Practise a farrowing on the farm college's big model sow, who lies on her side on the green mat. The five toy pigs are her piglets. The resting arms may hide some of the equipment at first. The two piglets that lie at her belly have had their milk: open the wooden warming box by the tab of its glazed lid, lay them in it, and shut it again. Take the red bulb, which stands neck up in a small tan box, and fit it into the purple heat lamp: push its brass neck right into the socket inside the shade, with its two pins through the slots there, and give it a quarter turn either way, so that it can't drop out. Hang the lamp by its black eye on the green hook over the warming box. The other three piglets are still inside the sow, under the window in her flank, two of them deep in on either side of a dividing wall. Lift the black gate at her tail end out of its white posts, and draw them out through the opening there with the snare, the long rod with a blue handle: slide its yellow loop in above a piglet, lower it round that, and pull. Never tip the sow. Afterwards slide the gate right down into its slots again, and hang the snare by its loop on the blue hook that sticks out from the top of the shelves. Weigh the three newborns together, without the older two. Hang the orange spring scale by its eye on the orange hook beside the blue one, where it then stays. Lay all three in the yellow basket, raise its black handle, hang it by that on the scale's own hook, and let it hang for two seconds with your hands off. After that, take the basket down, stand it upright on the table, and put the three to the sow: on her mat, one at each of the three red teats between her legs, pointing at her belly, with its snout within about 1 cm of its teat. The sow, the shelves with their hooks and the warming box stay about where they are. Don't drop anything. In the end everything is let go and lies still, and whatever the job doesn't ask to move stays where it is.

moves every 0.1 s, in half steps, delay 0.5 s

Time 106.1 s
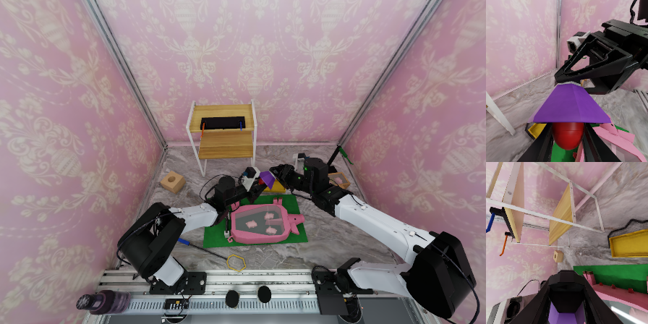C551 R530643350436540566550587496040 L523650343587510548548493413036

R496496499 L501494501
R497496497497502497490 L501492501506498500490
R497496497493504496490 L501492501509496503490
R497498497486508492490 L500492503516492506490
R497498497478510488490 L499492504523488510490
R497502497470514483490 L497494506533482517490
R497504494464518480490 L496494504539478523490
R495506490460520479490 L496494502543478524490
R495510485457520479490 L494498497542478525490
R495512482458518480490 L493500493542480525490
R495516476458516480490 L493506490539482525490
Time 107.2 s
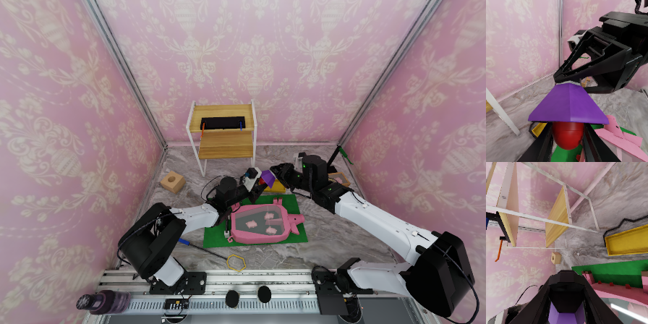C551 R531643351441547566553584487040 L524650344585510552552500415036

R496516475458516483490 L494506489535484524490
R496514477461516486490 L495506490533486523490
R498516476464516486490 L498506490530488520490
R498518476466514487490 L498508490529490519490
R496516477470514488490 L498510487526492516490
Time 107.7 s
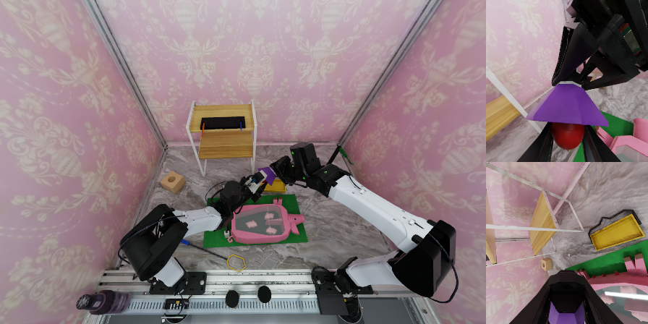C551 R531642353458567561560571463040 L523648346574507567563526427036

R496514477473512491490 L497508489525492515490
R495512479477510492490 L497506489522494512490
R495512479479510494490 L498506490517496511490
R494510480480508495490 L497506489514498508490
R494512480483506495490 L497506489512498508490
